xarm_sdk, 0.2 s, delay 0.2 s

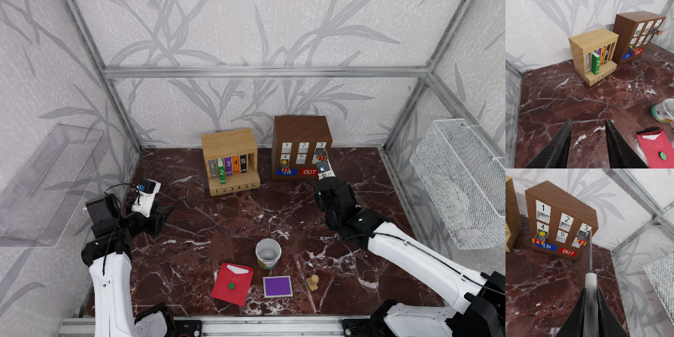R 356 -191 247, 89 -23 -39, -1 -87 48, 16. L 288 316 231, 78 -37 -50, -42 -91 1, 44. Camera -119 59 889, 64 0 -77, -1 -100 0
right.set_servo_cartesian([355.7, -191.0, 246.8, 129.0, -51.4, 43.3])
right.set_gripper_position(141)
left.set_servo_cartesian([287.8, 316.4, 230.5, 179.0, -60.0, -24.3])
left.set_gripper_position(402)

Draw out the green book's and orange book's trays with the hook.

right.set_servo_cartesian([362.4, -155.7, 214.0, 159.4, -61.2, 17.8])
right.set_gripper_position(0)
left.set_servo_cartesian([287.8, 316.4, 230.7, 179.1, -60.1, -24.3])
left.set_gripper_position(405)
